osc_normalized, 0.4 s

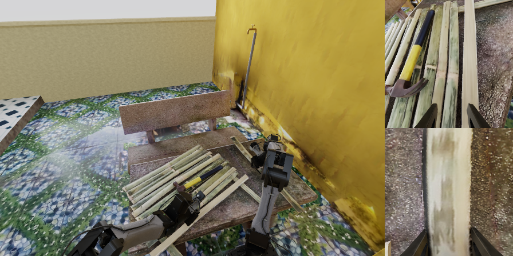R 397 -517 67, 41 4 -91, 9 -100 0, 51. L 220 -65 106, 49 -62 -62, -87 -42 -26, 40. Camera -226 77 901, 78 -23 -59, -29 -96 0

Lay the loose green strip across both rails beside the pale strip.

[-0.019, 0.243, 0.095, -0.016, 0.028, 0.253, 0.79, 0.064, 0.152, 0.159, 0.070, 0.124, 0.066, 0.06]
